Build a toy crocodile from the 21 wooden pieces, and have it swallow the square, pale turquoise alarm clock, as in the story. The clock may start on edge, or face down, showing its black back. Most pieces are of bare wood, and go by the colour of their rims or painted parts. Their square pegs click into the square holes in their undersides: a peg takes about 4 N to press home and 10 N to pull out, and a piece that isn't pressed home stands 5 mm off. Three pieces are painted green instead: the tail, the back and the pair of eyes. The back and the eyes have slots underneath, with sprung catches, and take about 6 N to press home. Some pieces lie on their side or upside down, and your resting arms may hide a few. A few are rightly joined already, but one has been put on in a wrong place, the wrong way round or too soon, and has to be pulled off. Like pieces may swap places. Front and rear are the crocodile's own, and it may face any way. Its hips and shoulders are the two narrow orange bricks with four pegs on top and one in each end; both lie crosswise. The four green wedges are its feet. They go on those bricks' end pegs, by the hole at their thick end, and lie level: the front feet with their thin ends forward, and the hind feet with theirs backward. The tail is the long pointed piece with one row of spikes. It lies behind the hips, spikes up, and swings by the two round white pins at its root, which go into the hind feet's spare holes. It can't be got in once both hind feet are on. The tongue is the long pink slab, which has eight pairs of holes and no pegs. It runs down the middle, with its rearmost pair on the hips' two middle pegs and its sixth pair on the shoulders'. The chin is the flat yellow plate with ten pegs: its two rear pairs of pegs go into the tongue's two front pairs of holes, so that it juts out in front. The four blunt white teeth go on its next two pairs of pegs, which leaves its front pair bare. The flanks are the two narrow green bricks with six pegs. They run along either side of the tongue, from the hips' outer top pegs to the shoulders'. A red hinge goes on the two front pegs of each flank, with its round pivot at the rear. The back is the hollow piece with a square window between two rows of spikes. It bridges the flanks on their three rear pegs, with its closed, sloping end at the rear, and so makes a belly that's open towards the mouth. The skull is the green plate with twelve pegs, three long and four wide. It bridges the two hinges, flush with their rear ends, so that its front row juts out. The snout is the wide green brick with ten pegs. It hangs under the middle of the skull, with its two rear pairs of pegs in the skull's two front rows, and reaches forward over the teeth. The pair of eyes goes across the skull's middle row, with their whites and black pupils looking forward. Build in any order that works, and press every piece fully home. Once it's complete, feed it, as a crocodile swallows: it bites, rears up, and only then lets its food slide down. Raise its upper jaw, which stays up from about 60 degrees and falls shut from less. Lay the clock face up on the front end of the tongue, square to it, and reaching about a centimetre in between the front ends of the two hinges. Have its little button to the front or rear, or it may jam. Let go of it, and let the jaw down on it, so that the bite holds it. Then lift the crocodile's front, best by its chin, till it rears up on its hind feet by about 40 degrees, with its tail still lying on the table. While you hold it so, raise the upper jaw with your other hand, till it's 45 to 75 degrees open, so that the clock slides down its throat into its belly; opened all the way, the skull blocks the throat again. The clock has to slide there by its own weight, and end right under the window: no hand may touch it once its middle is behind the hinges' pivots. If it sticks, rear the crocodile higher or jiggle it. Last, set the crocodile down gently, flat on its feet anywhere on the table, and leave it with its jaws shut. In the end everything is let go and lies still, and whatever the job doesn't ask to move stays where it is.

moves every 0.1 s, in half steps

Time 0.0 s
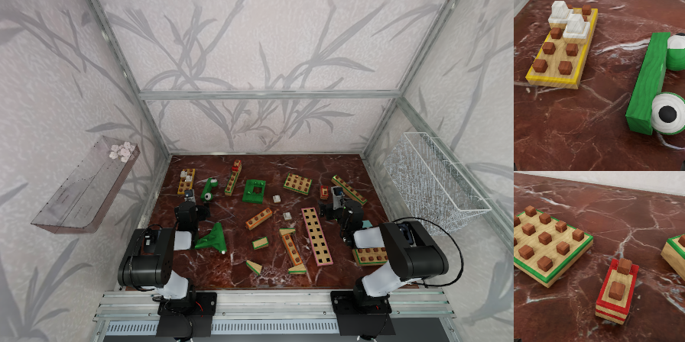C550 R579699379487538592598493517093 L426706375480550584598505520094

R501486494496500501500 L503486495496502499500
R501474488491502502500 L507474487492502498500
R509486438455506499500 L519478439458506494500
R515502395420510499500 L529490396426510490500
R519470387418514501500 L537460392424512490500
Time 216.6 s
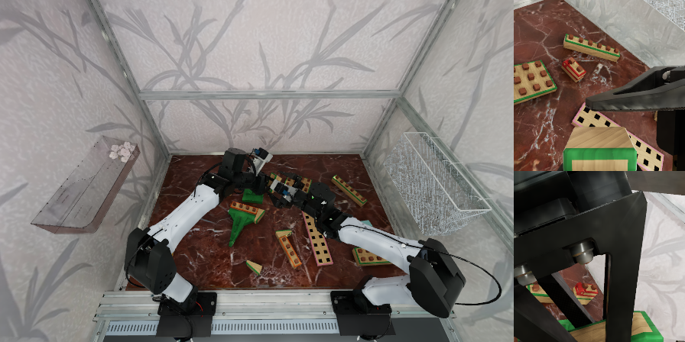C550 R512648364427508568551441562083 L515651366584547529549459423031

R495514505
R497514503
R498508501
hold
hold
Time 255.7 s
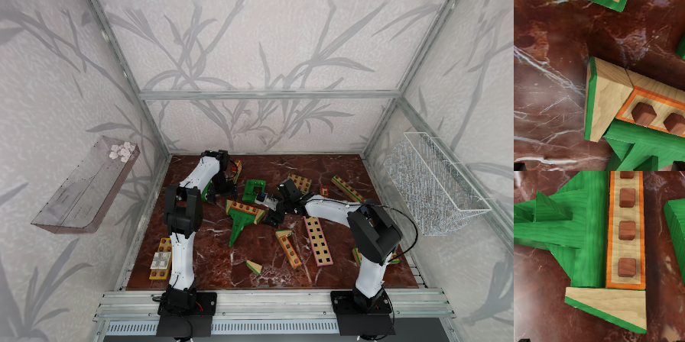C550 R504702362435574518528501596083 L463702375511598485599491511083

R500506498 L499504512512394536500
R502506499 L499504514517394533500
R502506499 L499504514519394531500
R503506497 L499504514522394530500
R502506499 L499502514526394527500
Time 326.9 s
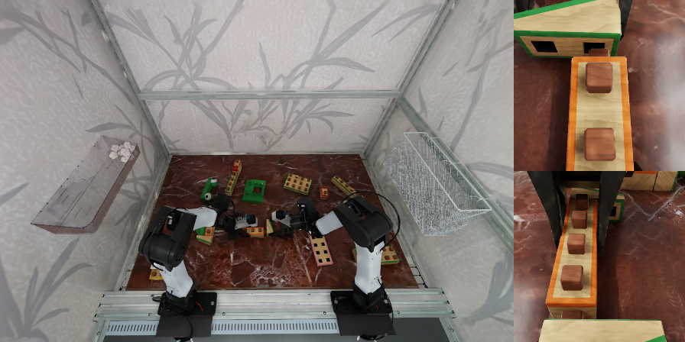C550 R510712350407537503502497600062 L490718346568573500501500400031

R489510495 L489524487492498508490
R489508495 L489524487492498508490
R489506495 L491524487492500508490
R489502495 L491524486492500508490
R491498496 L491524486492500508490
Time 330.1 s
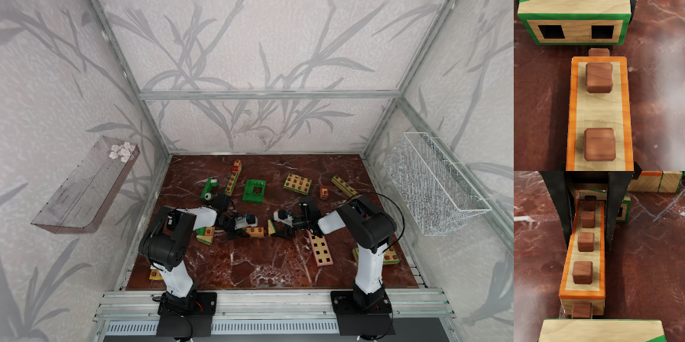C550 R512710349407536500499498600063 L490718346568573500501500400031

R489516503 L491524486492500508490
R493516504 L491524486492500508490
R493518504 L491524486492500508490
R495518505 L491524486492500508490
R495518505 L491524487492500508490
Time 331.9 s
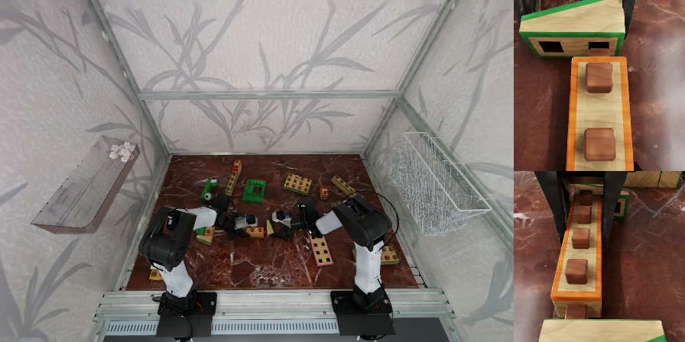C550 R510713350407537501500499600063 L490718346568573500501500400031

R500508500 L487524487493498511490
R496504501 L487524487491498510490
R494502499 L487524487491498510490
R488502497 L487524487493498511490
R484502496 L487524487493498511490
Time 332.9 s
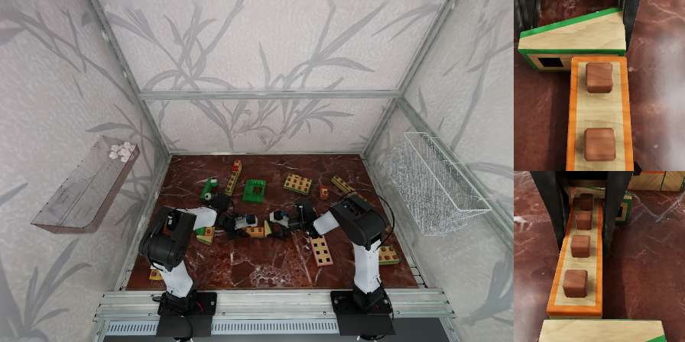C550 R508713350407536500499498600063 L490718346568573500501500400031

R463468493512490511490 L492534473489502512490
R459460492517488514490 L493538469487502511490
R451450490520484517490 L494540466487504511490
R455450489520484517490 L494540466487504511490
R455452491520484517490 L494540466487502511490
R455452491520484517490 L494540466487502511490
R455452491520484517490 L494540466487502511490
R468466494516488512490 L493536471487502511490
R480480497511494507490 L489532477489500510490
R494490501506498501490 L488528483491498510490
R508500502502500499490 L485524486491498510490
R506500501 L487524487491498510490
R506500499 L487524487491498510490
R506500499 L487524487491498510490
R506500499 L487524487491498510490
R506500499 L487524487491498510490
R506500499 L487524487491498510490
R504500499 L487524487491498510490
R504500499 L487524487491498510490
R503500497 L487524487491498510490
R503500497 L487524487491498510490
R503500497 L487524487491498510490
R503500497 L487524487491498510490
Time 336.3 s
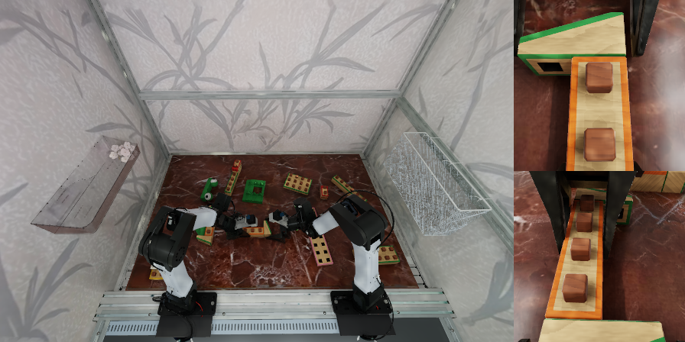C550 R507713350407537500499497600083 L490718345568573500501500400031

R525464500494502501500 L485524486491498510490
R539446493492500498500 L485524486491498510490
R537438492496498501500 L500504498497498503490
R529442491499496504500 L514482510500500498490
R518472484496494501500 L512484509
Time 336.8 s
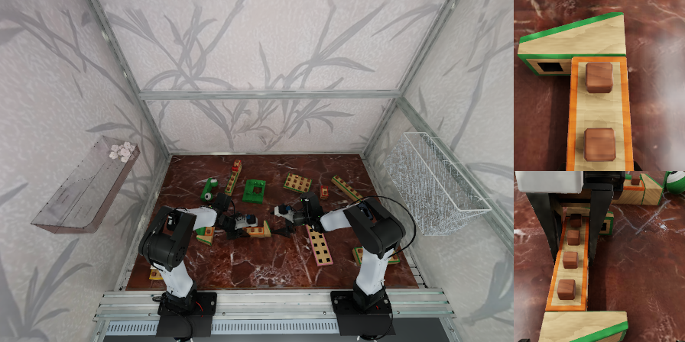C550 R512704352407537504502496600083 L490718346568574500501499400031

R511490482494494501500 L512486509
R504494483494494501500 L510486509501500496522
R501490486495494503500 L510486509501500496522
R501488488497496503500 L510486509501500494520
R501488488497496503500 L513478513503500488500
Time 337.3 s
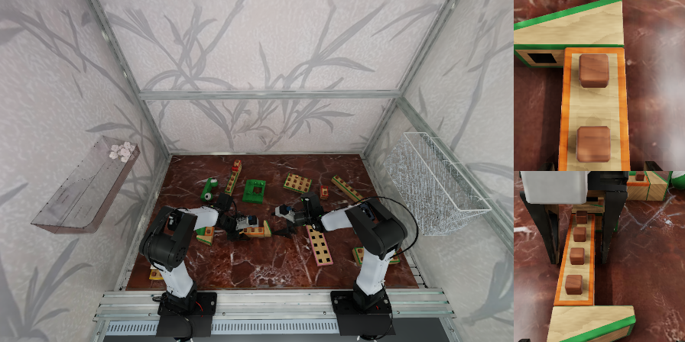C550 R513704351407537502501498600083 L489719345564577500501499400051

R500488492 L513476513503500486500
R502490492 L515478514503502488500
R501496494 L514478510503502488500
L513482507505502489500
L507486504502502492500
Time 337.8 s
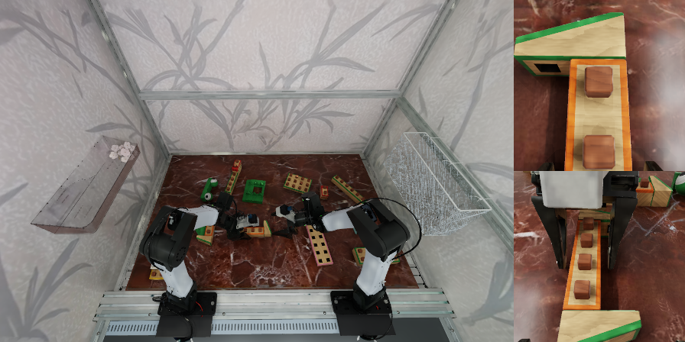C550 R513703350407536500500499600083 L490718345566575499501497400052

L500480498
L494472492499502498500
L483446486496504499500
L474418481494504499500
L477404492503504497500
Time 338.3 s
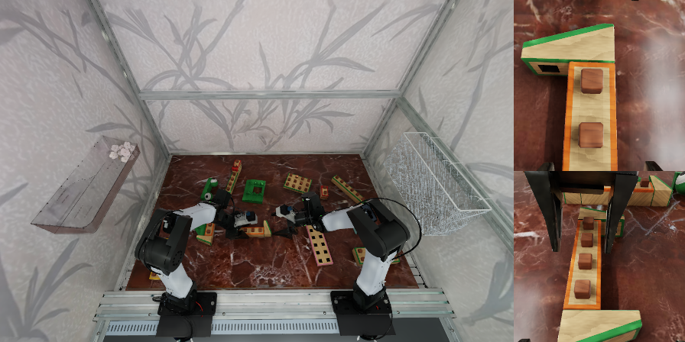C550 R513703350407536500500499600083 L488711344566575497502493400052

L480408499507504496500
L487438501507504498500
L493458504509504498500
L498476501507504498500
L499482504509504498500
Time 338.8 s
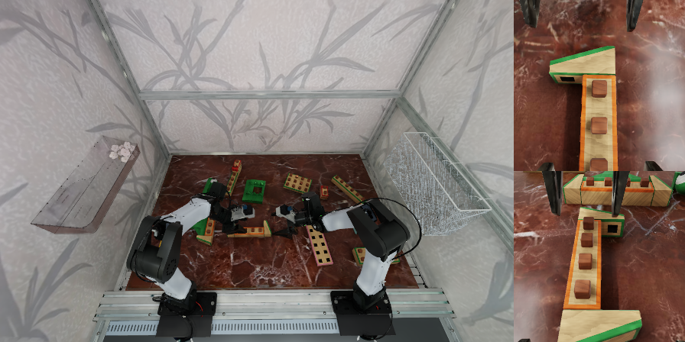C550 R513703350407536500500499600083 L487702346567574498502495400052

L499480506511504497500
L499482506511504497500
L497484505509502498500
L497486503506500499500
L476490498500490508507
L454494493494478515507
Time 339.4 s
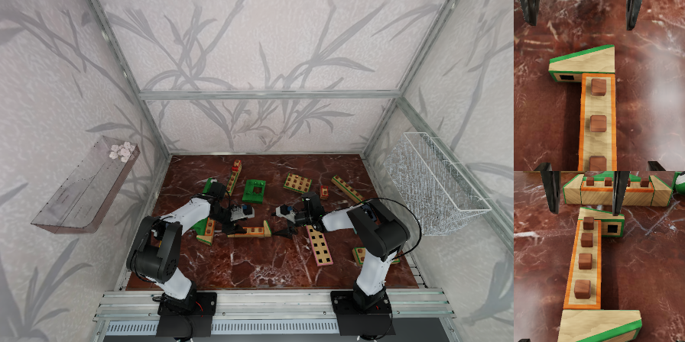C550 R513703350407536500500499600083 L485702346566575498504494400056

L410498480485456529520
L372504467476438539517
L346510455468426546519
L335512450466420547511
L333514449464418547506
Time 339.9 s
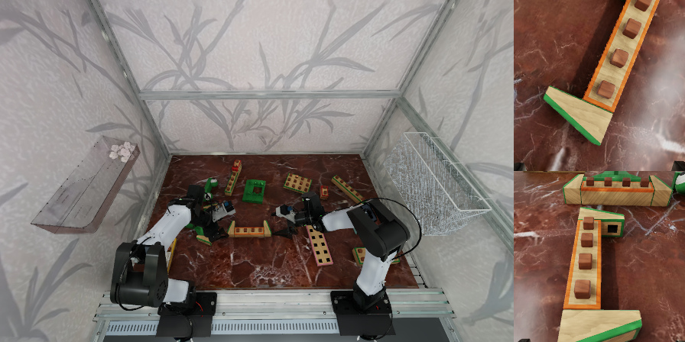C550 R513703350407536500500499600083 L461700342548587512546486412084

L334514447464418547500
L333512449462418544500
L333508449463420542500
L332506455465418543500
L332500463469420544500
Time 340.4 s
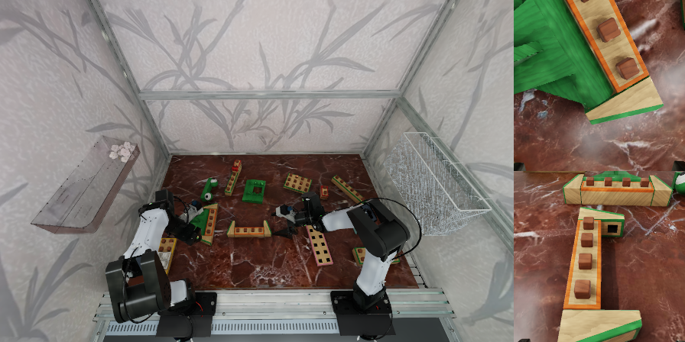C550 R513703350407536500500499600083 L430701336520597511588487454084

L337508469470422540500
L338516471470424538500
L367524478476440529500
L395528485482456524500
L439526489490476516500
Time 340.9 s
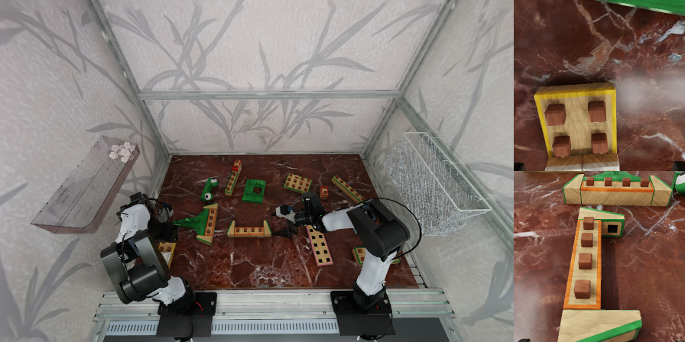C550 R513703350407536500500499600083 L406705332504600499600496496084

L467522492493490511500
L483512496498498508500
L487508493496500507500
L490508491496500507500
L490506489496500507500
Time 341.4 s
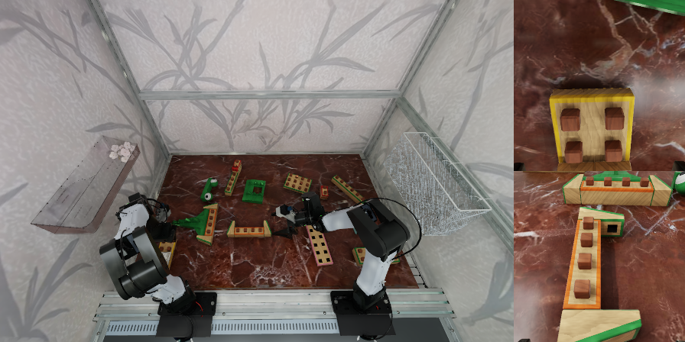C550 R513703350407536500500499600083 L404707332503600499600497499084

L490506489496500507500
L491506487496500507500
L492506490497500505500
L494502492
L495498497
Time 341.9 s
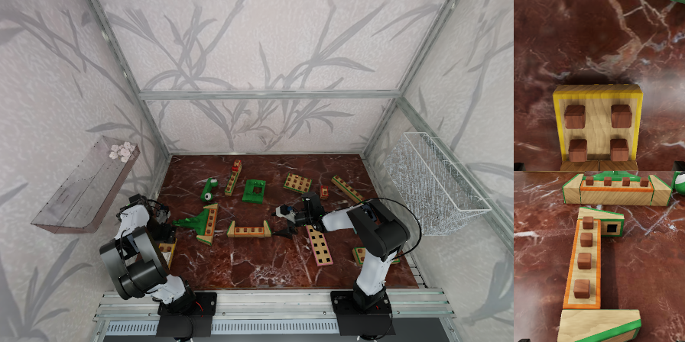C550 R513703350407536500500499600083 L403708331500600497600500499084

hold
hold
hold
hold
L496508507503502503500
L492518515507502504500
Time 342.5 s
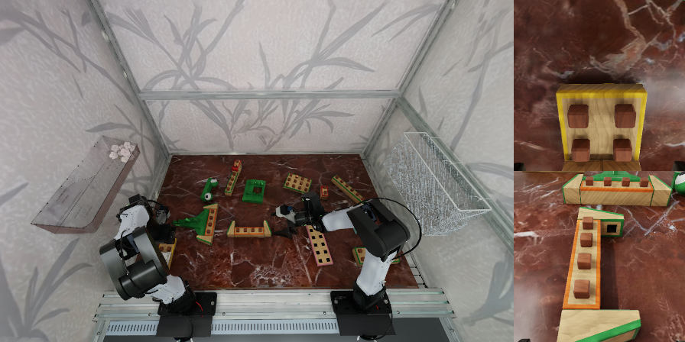C550 R513703350407536500500499600083 L403708331499600498600501499084

L492534515507500504500
L492544515505500503500
L496548509502502500500
L497548505
L502540500497500497500
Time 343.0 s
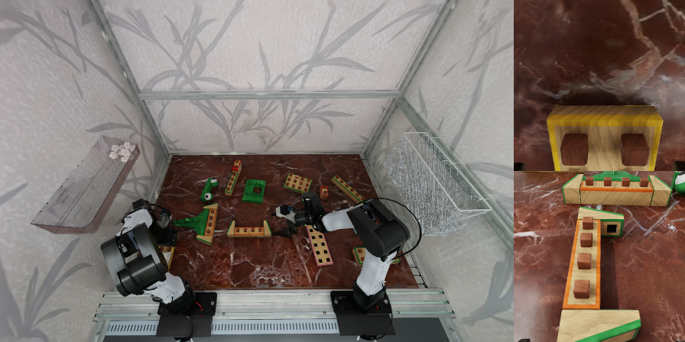C550 R513703350407536500500499600083 L402716331499600499600501499084

L505532495495500497500
L503520497
L502514499
L502510500
L502510500
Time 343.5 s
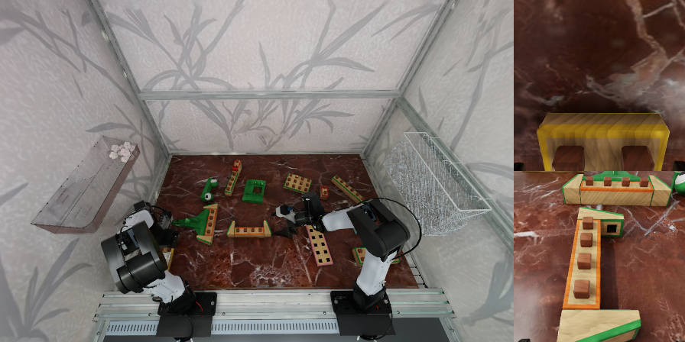C550 R513703350407536500500499600083 L403718331499600499600501499084

L502510499
L502510499
L502508499
hold
hold
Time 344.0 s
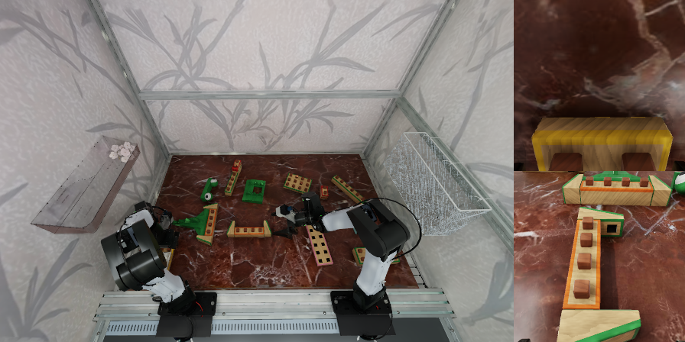C550 R513703350407536500500499600083 L403719331500600497600500499084

L502500500500502500460
L502500500500502500460
L500500500500500500460
L500500500500500500460
L500500500500500500460
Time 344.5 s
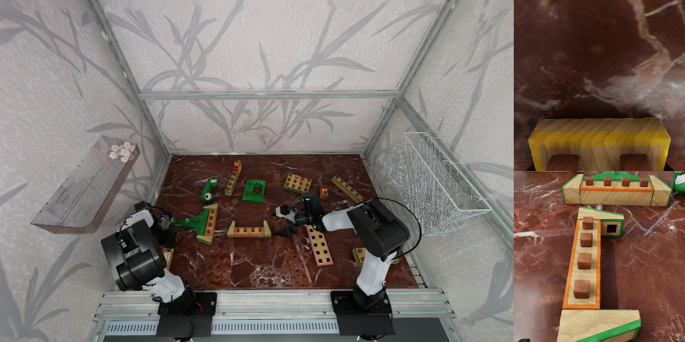C550 R513703350407536500500499600083 L403719331500600497600500499063

L500500500500500500460
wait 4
L500490500
L500480500
L505464497498508500490
L508446494498516500490
L514444495502536500490
L520448493504556501490
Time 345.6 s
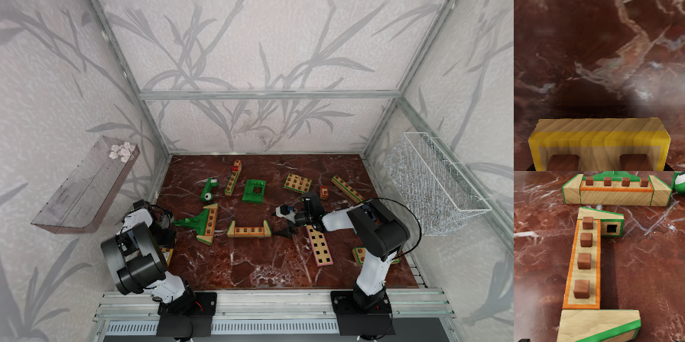C550 R513703350407536500500499600083 L404715330500600496600500491063

L532466487502576500490
L541478483502588499490
L545488476500594498490
L548492473500598498490
L547492476500596498490
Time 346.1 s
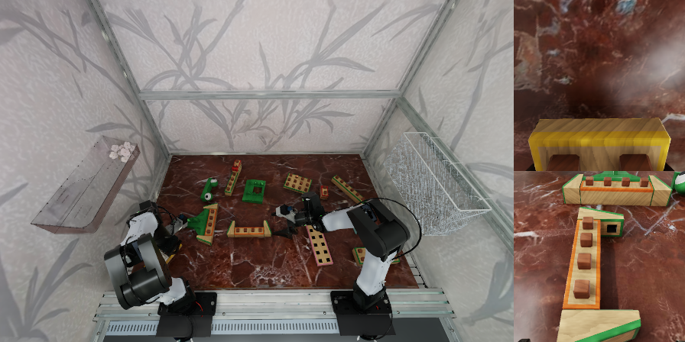C550 R513703350407536500500499600083 L411713327499600497582500443063

L547492476503594497490
L547492476503592497490
L547492476501590496490
L548492479501588496490
L548494479501588494490
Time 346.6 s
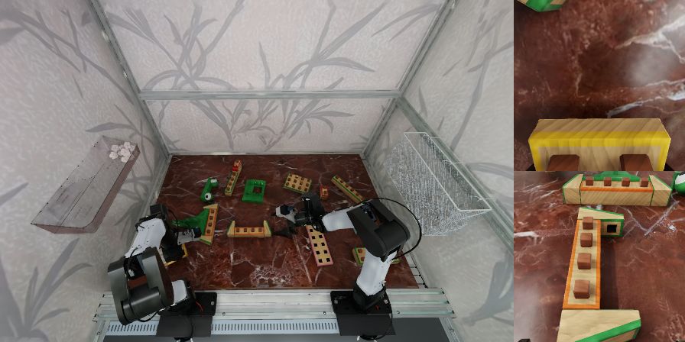C550 R513703350407536500500499600083 L418713323498600498541499409063

L544496480503582495490
L544498482505576495490
L538504489505558497490
L531510493505544497490
L522514495503524497490
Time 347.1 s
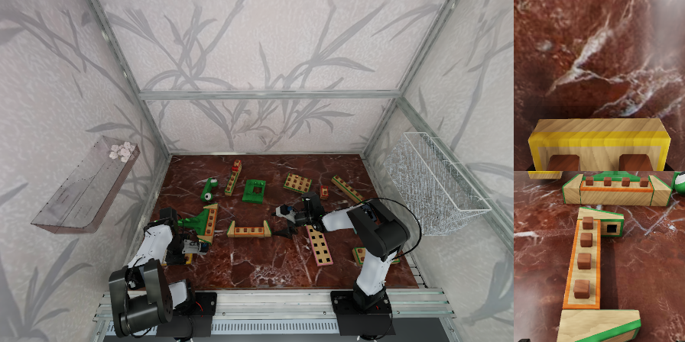C550 R513703350407536500500499600083 L424715319498600499504499400063

L513512497503510497490
L510506500503504497490
L507500504505504497490
L507496506505504497490
L507496504503504497490
